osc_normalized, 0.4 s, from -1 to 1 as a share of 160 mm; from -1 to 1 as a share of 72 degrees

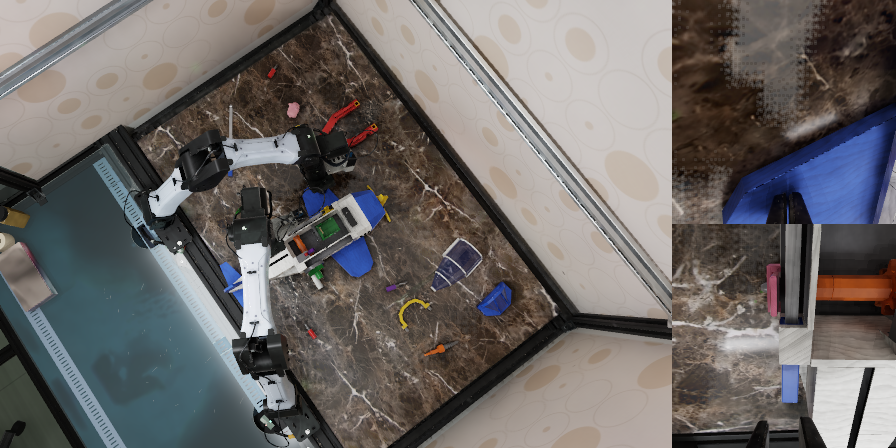R 208 60 136, 2 2 -100, -8 -100 -2, 17. L 407 110 25, -8 -35 -93, -16 -92 36, 2. Camera 262 -157 1346, 9 12 -99, 81 -59 0

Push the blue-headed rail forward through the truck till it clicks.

[0.001, 0.001, 0.007, 0.000, 0.000, 0.000, 0.65, 0.001, -0.001, 0.000, 0.001, 0.001, -0.002, 0.98]
